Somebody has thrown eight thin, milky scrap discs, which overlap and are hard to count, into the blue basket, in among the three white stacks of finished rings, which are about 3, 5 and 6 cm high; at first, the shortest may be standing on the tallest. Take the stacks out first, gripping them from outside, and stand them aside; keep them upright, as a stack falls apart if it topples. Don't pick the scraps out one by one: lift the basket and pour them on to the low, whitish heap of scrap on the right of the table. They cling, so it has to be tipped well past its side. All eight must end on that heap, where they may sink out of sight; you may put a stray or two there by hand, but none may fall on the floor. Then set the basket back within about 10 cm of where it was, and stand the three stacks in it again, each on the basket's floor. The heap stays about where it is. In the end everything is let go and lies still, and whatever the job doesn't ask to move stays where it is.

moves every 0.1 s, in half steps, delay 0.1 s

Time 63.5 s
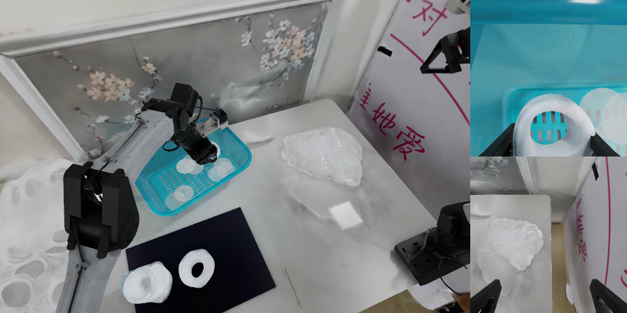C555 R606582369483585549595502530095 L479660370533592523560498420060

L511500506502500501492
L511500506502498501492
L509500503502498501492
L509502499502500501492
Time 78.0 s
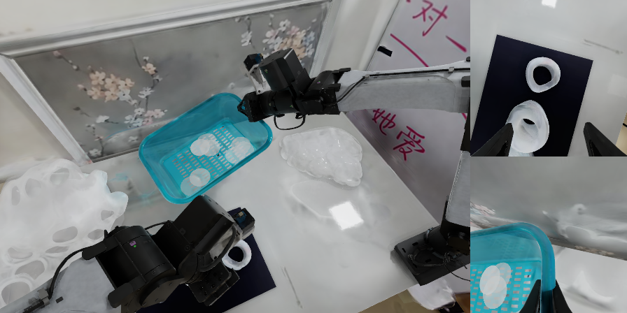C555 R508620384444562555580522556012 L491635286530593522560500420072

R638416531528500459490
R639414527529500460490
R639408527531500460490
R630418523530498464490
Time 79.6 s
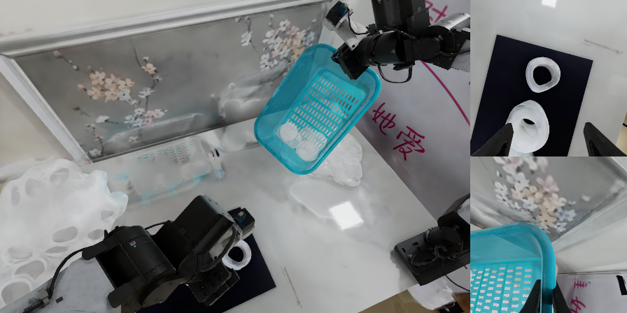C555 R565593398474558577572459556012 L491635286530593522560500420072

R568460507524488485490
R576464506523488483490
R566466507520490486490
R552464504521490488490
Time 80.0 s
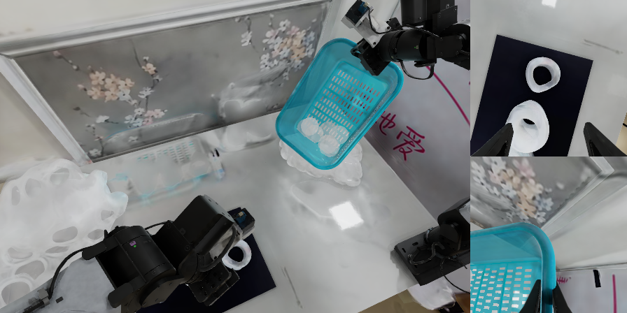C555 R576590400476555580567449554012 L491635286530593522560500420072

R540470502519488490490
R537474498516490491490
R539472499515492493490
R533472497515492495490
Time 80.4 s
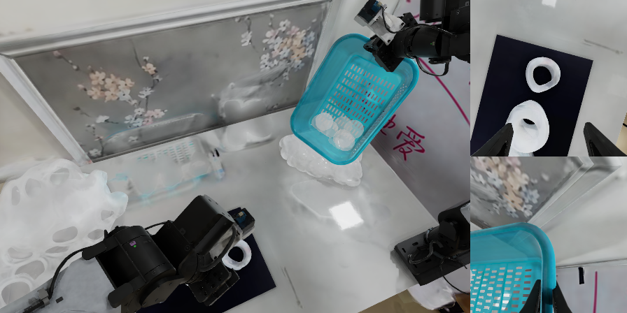C555 R581588401476552582562443554012 L491635286530593522560500420072

R525474494514492497490
R523476495514494497490
R520478497514494497490
R520478497512496496490
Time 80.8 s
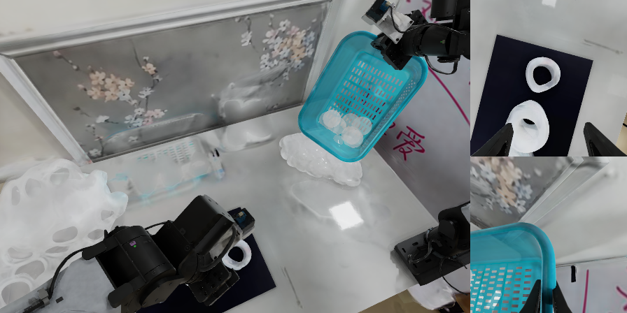C555 R585587402476550583560440554012 L491635286530593522560500420072

R523476495512496496490
R517476493511496498490
R513478492511496500490
R507480492510496502490
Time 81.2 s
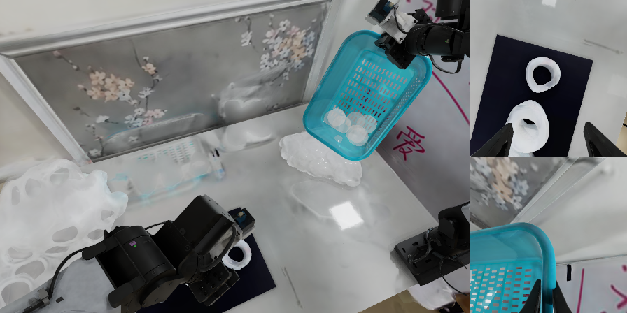C555 R587587402476550584558438553012 L491635286530593522560500420072

R507482492509498503490
R507482492508498503490
R509482493508498503490
R509480493508498503490
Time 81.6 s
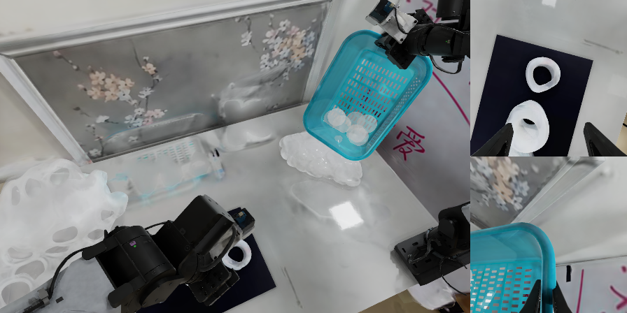C555 R586587402475549583558438554012 L491635286530593522560500420072

R509480493508500501490
R507480492508500501490
R507480492508500501490
R509480493508500501490
R509480493508500501490
R509480493508500501490
R507480492508500501490
R507480492508500501490
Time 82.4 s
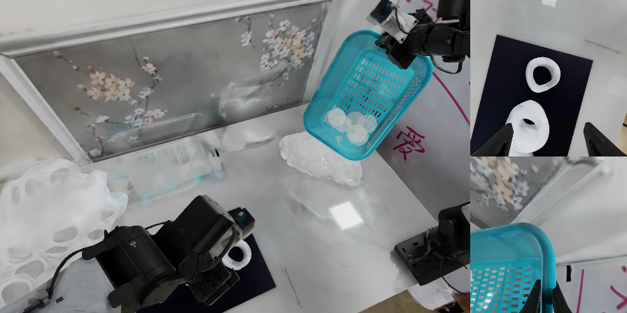C555 R587587402475549584558438553012 L491635286530593522560500420072

R506484494508500501490
R506488496506500500490
R506492496
R506490496
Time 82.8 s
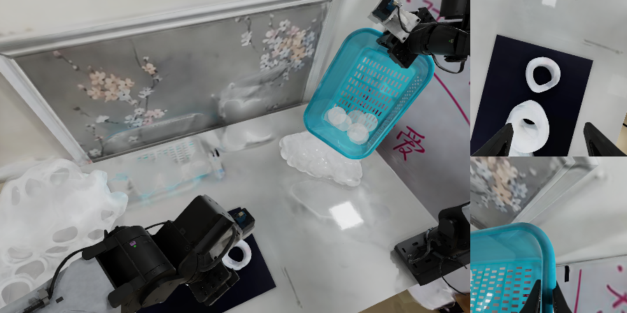C555 R587585402475548584558438553012 L491635286530593522560500420072

R506490496
R506490496
R506490496
R506492496
R506492496
R505494498
R504496501
R504498501
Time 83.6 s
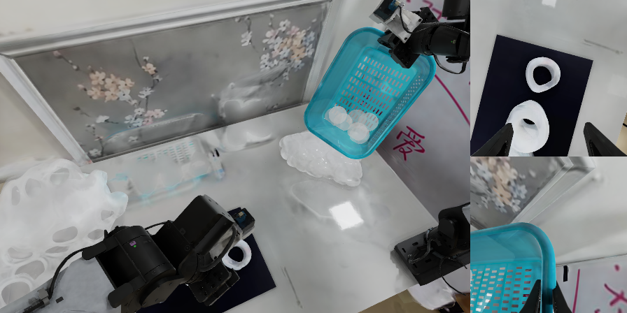C555 R587585401475547585558437552012 L491635286530593522560500420072

R504498501
R489488490509500493490
R473478480517498483490
R461472471521498476490
R454466469525500471490
R460470471528504470490
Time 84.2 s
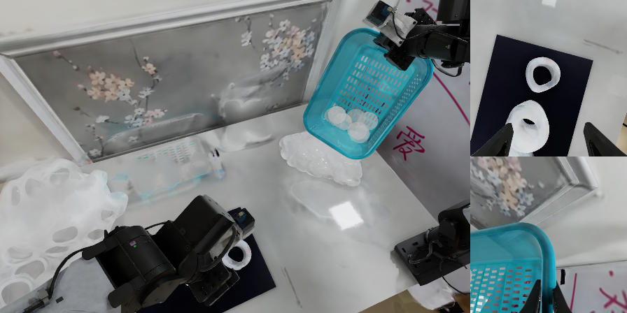C555 R580582397474542587549428549012 L491635286530593522560500420072

R466478471529508468490
R468482469529510468490
R469480468531510467490
R467476462532510469490
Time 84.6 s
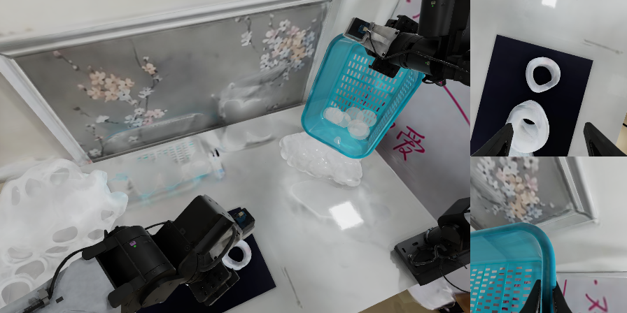C555 R571580390478535591536416541012 L491635286530593522560500420072

R466474458534512470490
R465476451535514472490
R465476449535514472490
R466482447535516472490
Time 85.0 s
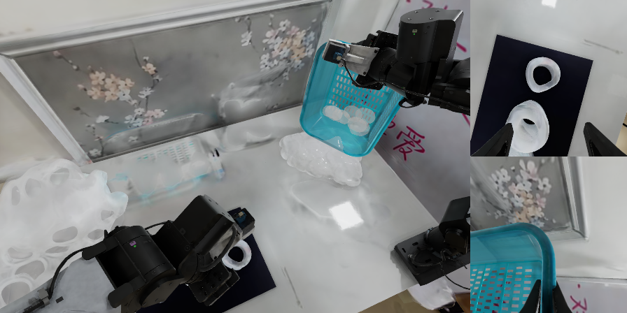C555 R560580381480524595522407528012 L491635286530593522560500420072

R468482448535516472490
R466492447535516472490
R463502448534516472490
R464512453532516471490
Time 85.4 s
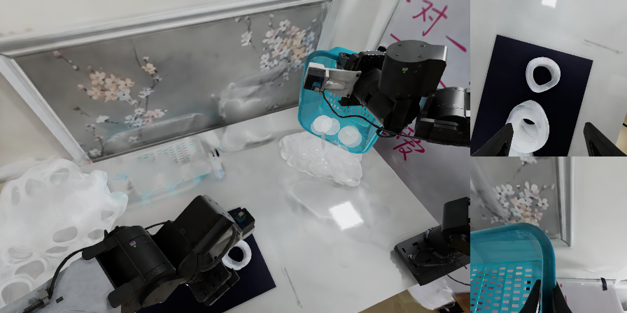C555 R551579371481510598510401512012 L491635286530593522560500420072

R470510459528516476490
R479504465526516482490
R493496478517514487490
R494494481514512490490
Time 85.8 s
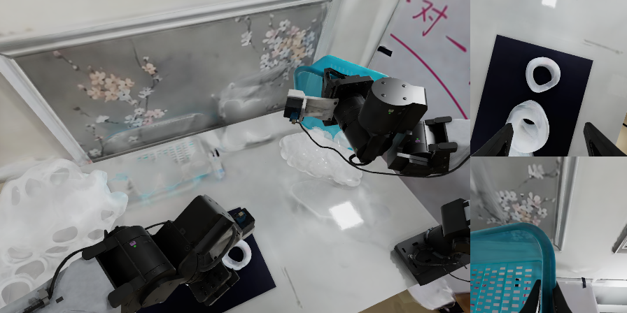C555 R545581364484499599500400499012 L491635286530593522560500420072

R493494483512510490490
R486506480511508487490
R486506484505504485490
R491496488503504486490
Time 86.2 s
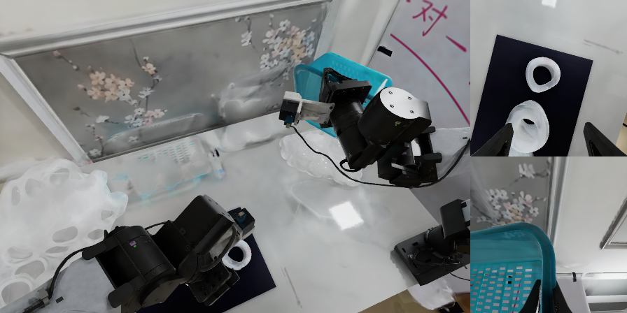C555 R543579362487493599498400493012 L491635286530593522560500420072

R495488492502504488490
R493482491502502490490
R492482493501502492490
R491486495500500494490
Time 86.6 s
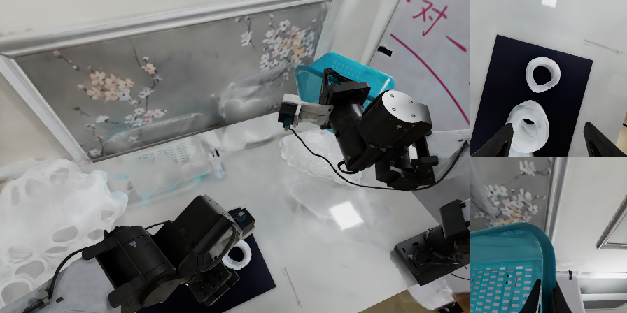C555 R544578361488492599495400492012 L491635286530593522560500420072

R491490497
R493494495
R493494495500500494490
R493494495
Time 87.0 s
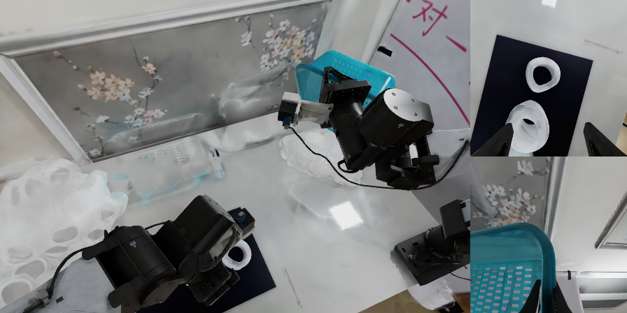C555 R544578361489492599495400492012 L491635286530593522560500420072

R493494495
R491494495
R492494497
R492496497
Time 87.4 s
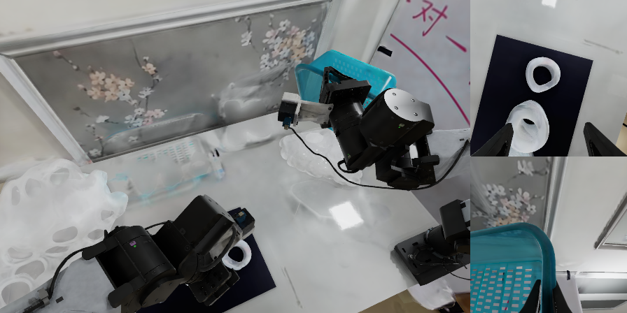C555 R544577361489492599494401491012 L491635286530593522560500420072

R492498497
R494498498
R492498497
R492498497
R494498498
R492498497
R492498497
R492498497
R492498497
R492498497
R492498497
R494498500
R496502501
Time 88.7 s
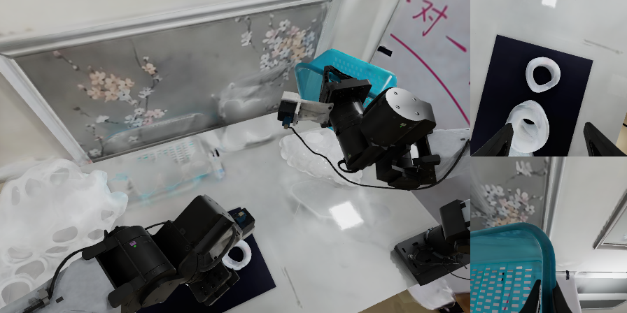C555 R543576361489492599495401491012 L491635286530593522560500420072

R496506501
R496508501
R496508501
R516500521487502506490
R535492538477502517490
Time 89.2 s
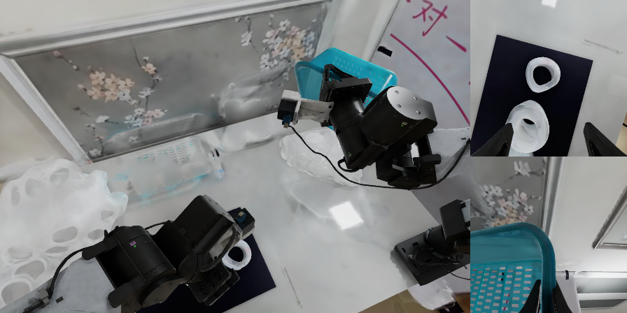C555 R543576361488493599494401492012 L491635286530593522560500420072

R555484554468504531490
R568482559463504538490
R561500556459502538490
R549522552455498535490
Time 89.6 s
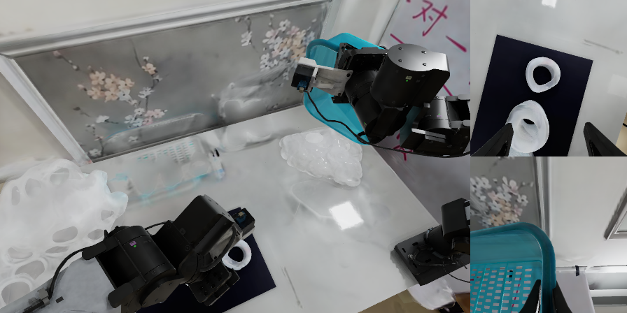C555 R553567371493504600513401504012 L491635286530593522560500420072

R540536548454498534490
R534538542453498536490
R523538536454500539490
R511542536455502541490
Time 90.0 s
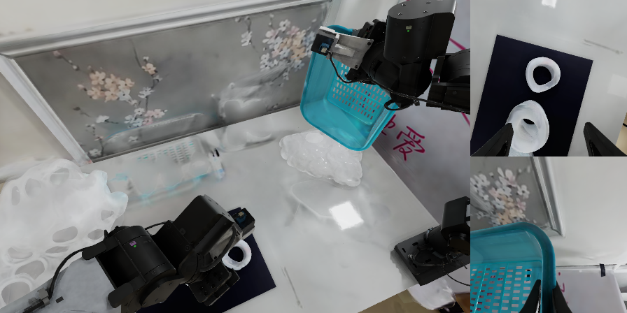C555 R559568379492521597530407523012 L491635286530593522560500420072

R499554533455502543490
R491560531457502544490
R482560526458504546490
R475558523461504550490
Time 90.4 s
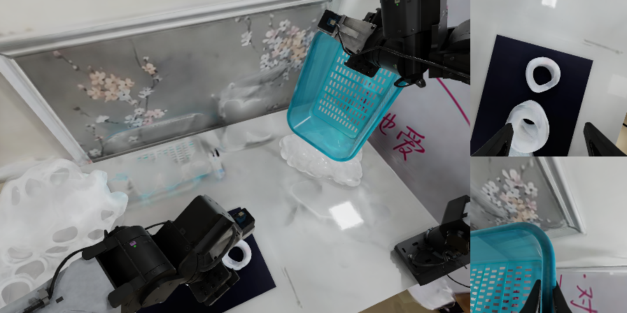C555 R559575385488539591545420540012 L491635286530593522560500420072

R463560521462506552490
R456562520462508552490
R449564518462508552490
R445562516463508555490
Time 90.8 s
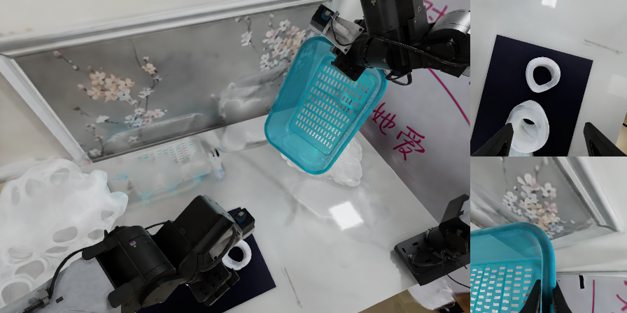C555 R553584388480551583560439552012 L491635286530593522560500420072

R445560512463510555490
R441556511463512555490
R435554510465512555490
R429552508467512556490
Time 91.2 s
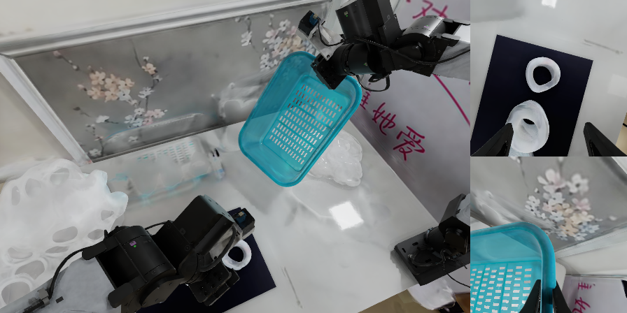C555 R544596388472562574572462559012 L491635286530593522560500420072

R446532508477510547490
R442532502479508541490
R437538498480508537490
R427552497478506537490
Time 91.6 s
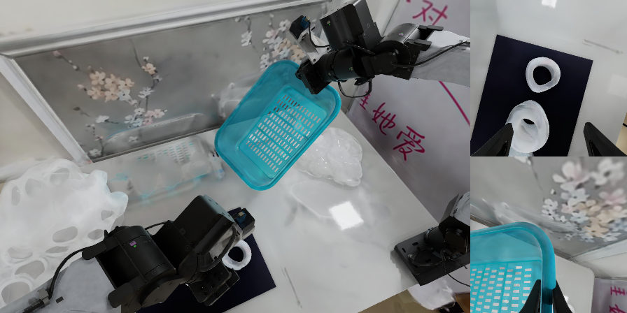C555 R537602389464564569579481559012 L491635286530593522560500420072

R436546494483504530490
R435546487481504529490
R433546484480506531490
R424556481478506532490
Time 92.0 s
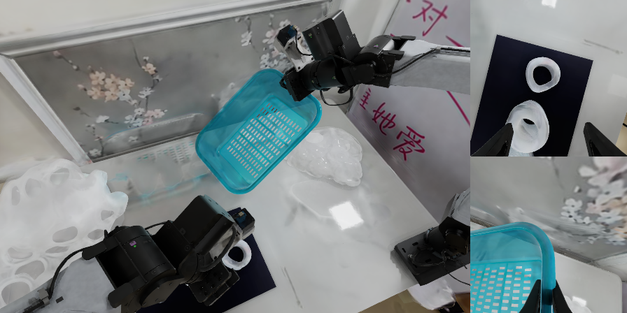C555 R528608388458564564580493560012 L491635286530593522560500420072

R440550485482504527490
R440550483480504527490
R438550482479506529490
R425556479478506532490
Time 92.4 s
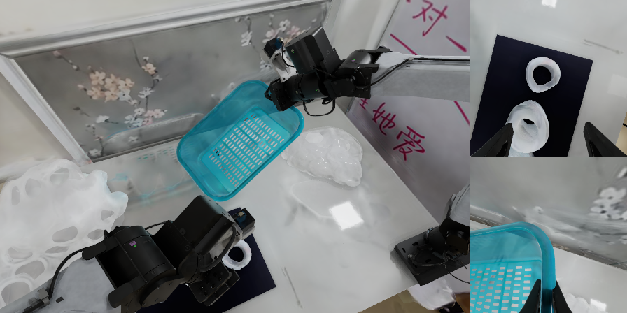C555 R519615385453565559580504559012 L491635286530593522560500420072

R439548480480504527490
R439546480480504527490
R437544481479506529490
R424552481478506532490
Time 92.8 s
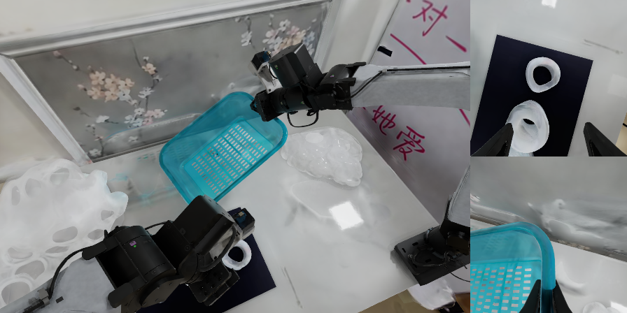C555 R510623382447565555580516558012 L491635286530593522560500420072

R438544482482504527490
R441542487482504527490
R445532493486506527490
R444536495486506527490
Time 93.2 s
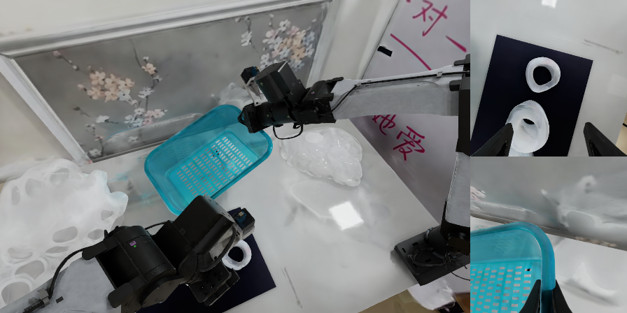C555 R502632379443565550579526556012 L491635286530593522560500420072

R451534495487504523490
R457526495489502519490
R463514502493504519490
R469510504496504518490
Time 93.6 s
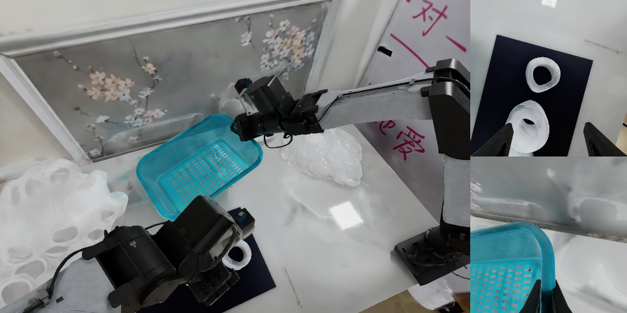C555 R497639378441565548578530555012 L491635286530593522560500420072

R471508504496504516490
R473508503497504514490
R475508504495504513490
R477508505495504513490
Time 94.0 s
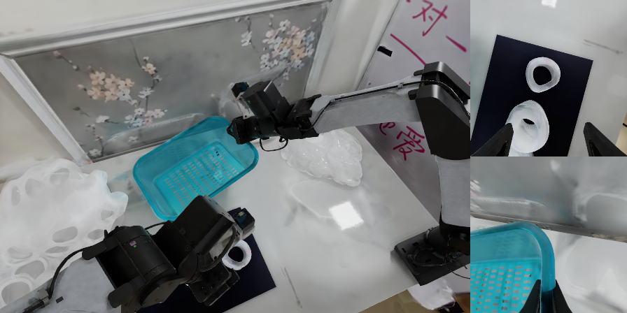C555 R495642377440564548577531555012 L491635286530593522560500420072

R479508505496504511490
R482504504496504511490
R484500503496504511490
R487500502496504511490
